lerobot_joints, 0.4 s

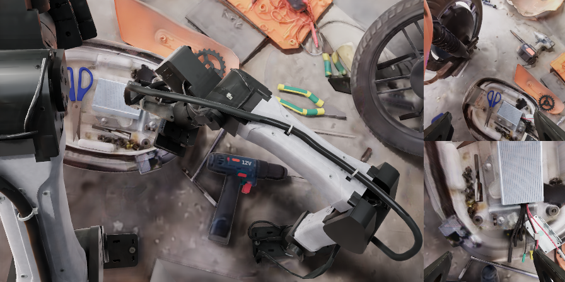R joints 47 102 90 -62 -9 -23, 246 78 158, 8 32 -94, 95 -31 -3, 91. L joints 4 89 134 -90 -6 -12, 318 272 425, 69 17 -70, 30 -95 7, 91. Camera 48 154 884, 21 -22 -95, -5 -98 21
{"right_j1.pos": 47.1, "right_j2.pos": 101.5, "right_j3.pos": 90.0, "right_j4.pos": -62.0, "right_j5.pos": -9.0, "right_j6.pos": -22.9, "right_grip.pos": 99, "left_j1.pos": 4.2, "left_j2.pos": 89.4, "left_j3.pos": 133.8, "left_j4.pos": -89.8, "left_j5.pos": -5.8, "left_j6.pos": -12.2, "left_grip.pos": 100}

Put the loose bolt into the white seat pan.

{"right_j1.pos": 47.2, "right_j2.pos": 99.8, "right_j3.pos": 92.1, "right_j4.pos": -62.9, "right_j5.pos": -8.7, "right_j6.pos": -23.1, "right_grip.pos": 100, "left_j1.pos": 4.2, "left_j2.pos": 89.4, "left_j3.pos": 133.8, "left_j4.pos": -89.8, "left_j5.pos": -5.8, "left_j6.pos": -12.2, "left_grip.pos": 100}
